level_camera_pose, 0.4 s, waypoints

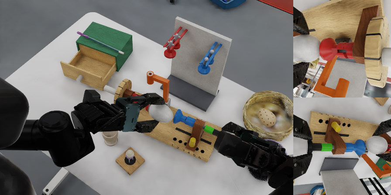R 219 869 494, -29 66 69, 38 -58 72, 30. L 46 862 570, 74 53 41, 26 -79 56, 55. Camera 967, 0 81 59, 100 0 0
R555717373471566569538442572030 L511715392574553541526421556055

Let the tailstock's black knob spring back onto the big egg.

R556717373472567568539443572021 L512718396568556547526421556049
